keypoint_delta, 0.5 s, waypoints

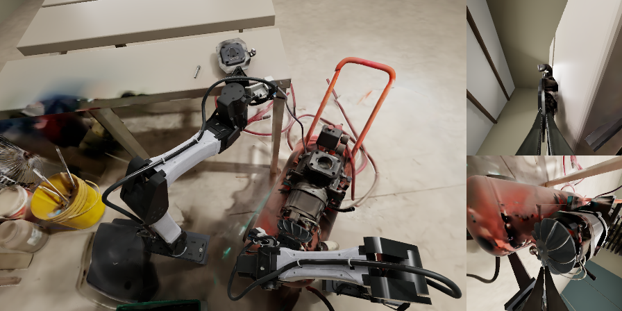R 101 808 141, 31 79 53, 36 -62 70, 0. L -32 517 596, 4 -5 100, 2 100 4, 4. Camera 1343, -8 87 49, 100 9 0

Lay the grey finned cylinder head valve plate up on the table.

R500500500499500500500500500 L499502499500492499500501499
